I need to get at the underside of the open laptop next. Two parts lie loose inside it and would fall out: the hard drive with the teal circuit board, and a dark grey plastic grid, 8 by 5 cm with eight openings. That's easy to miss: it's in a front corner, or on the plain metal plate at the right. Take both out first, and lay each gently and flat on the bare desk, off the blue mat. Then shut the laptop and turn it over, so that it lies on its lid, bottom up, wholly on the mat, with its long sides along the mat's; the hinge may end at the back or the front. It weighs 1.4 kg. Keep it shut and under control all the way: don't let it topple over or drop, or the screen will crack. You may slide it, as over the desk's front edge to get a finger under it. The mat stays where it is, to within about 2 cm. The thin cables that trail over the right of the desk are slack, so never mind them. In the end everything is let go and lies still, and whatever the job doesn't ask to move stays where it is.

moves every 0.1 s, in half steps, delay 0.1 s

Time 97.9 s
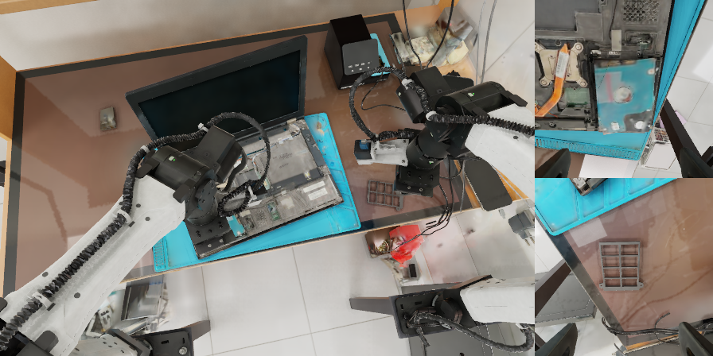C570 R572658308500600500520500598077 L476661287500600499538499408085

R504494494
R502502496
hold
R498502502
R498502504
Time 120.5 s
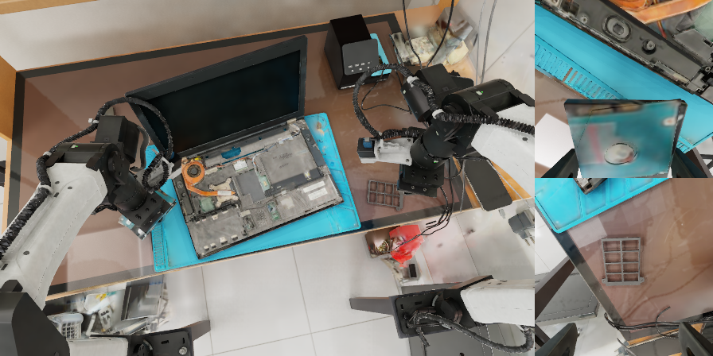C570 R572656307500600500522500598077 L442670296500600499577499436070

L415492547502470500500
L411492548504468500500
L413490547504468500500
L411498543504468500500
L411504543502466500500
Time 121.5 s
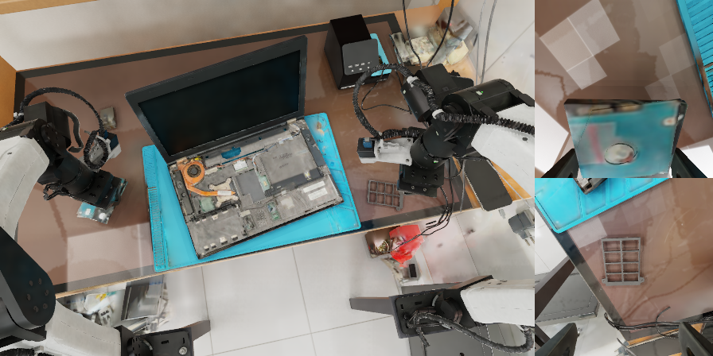C570 R572656307500600500522500598077 L415675305501600497594498467070

L479548523508492502500
L476536525508492502500
L478522525508492502500
L479514523508492502500
R483504491498514504495 L479510519506492502522
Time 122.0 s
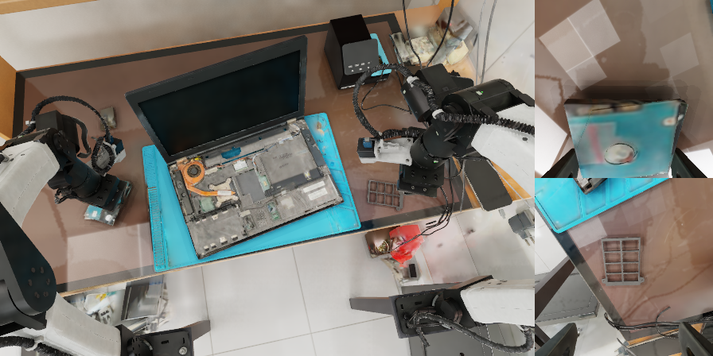C570 R572656307500600500522500598077 L415683306501600498595499468070

R463510482496530508495 L481510515506494502522
R447514475493542510491 L481496515504494502514
R436518468491550513491 L481482513504494500500
R442518472491550513491 L483452513504494500500
R449516479491548513491 L483422513504494500500
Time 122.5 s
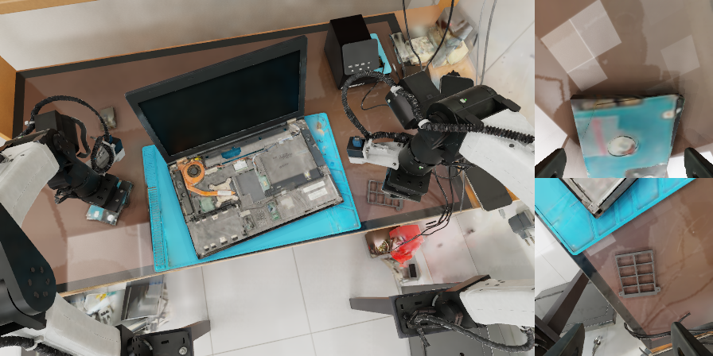C570 R566657304497600497538504593064 L414683307500600498595499469091

R453514485493544512491 L487398511504494500500
R465512490495532510491 L490410505504494500500
R457516485495534510491 L496404502507488490500
R451518481493540512491 L504400502509482479500
R455516483493536510491 L506410506511482477500
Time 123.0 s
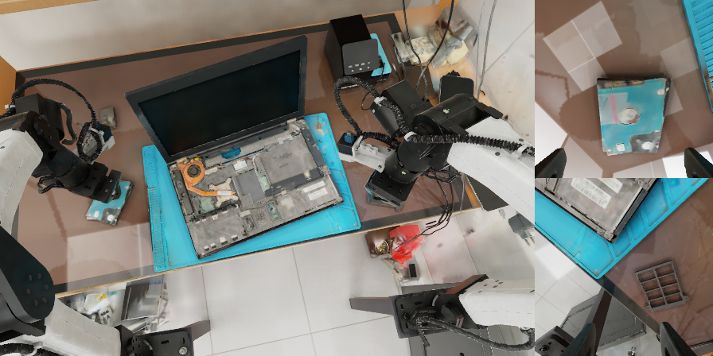C570 R558659300491600495557509582047 L413672309501600499596498471091

R449516485493540512491 L513416511516478469500
R445516485493546514491 L523424511516474461500
R435520478493552516491 L525428516521470455495
R431520476491556515491 L527428522523468453495
R429516478493558518491 L529430524525468451491
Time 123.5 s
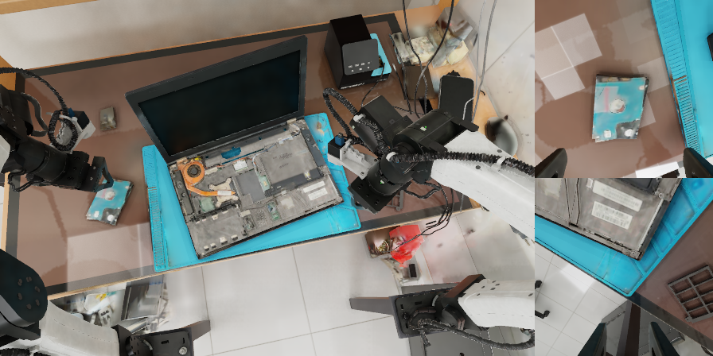C570 R549662295485599493574516566031 L414663310519598507597482485089

R427512481493558518491 L530426530527468450491
R427512481493560518491 L528424532529468450491
R425510483495560520491 L528422534529468450491
R425510483495560520491 L528420534529468450491
R423508483495560522493 L530420536529468450491
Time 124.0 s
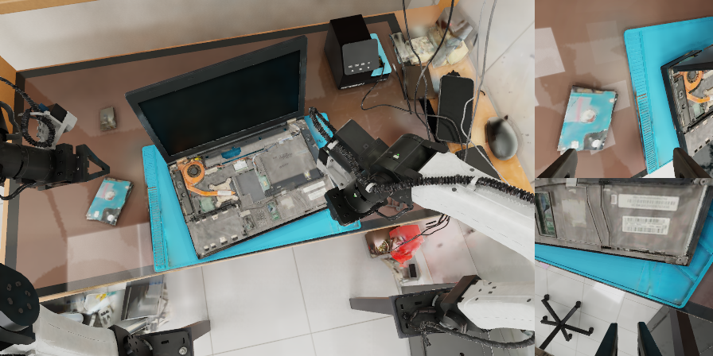C570 R537666289478597493590523538014 L418657313541589521591458501072

R417506485496560524495 L530422538529470448491
R415506485498560526495 L527426542529470448491
R409504484498560528495 L525424548529472448491
R407504486500560528500 L525420552529474446491
R402502490502558530500 L524414560527478446491
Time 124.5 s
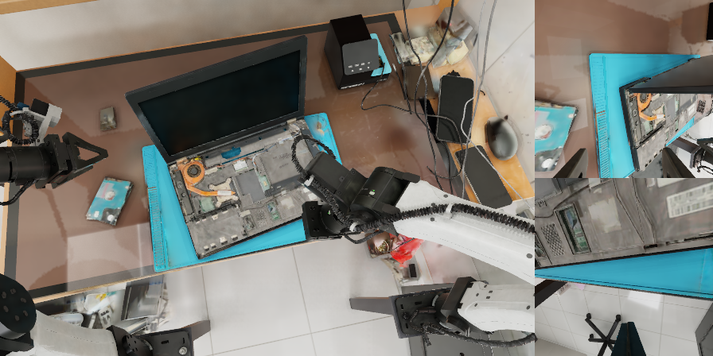C570 R524669282468595496594532508000 L423650317559572537574433512056

R400506492504558530500 L524410564525482445491
R424506503506548524506 L517422553523488455491
R422510503508544525500 L516422565519496459491
R424510505510542525500 L517426575516504461491
R420510501512538527500 L517430579512508461491
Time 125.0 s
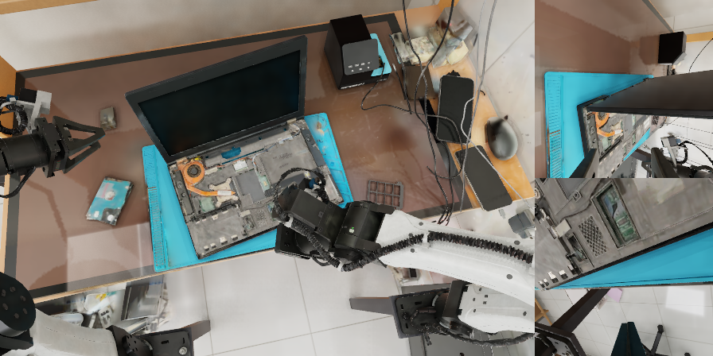C570 R509671276457590505589543484000 L426640325570553548554417514039

R439504508511530521500 L523450550508508466491
R447498515513528521500 L526454536502510468491
R451496517513526521500 L522454529502510472491
R451498509513522519500 L518454535504510474491
R457500507511520517500 L520462527504510476491
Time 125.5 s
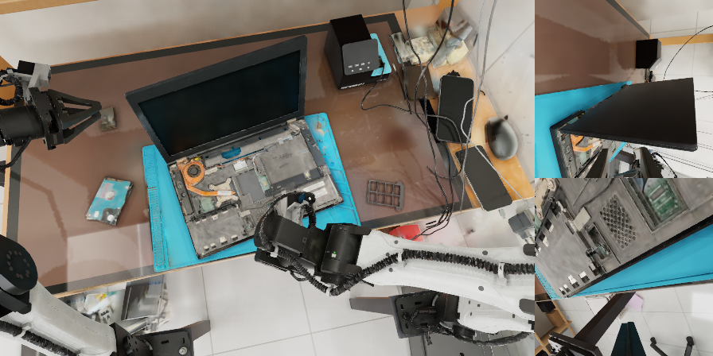C570 R500673273451586513582551474000 L428635336578542546543410511022

R463500512509518515500 L519466521503510478491
R467498514509516515500 L517466521505510480492
R469496512509516513500 L515468519507508482494
R467494510511514515500 L515470517507508482495
R467494508511514515500 L515470517507508482495
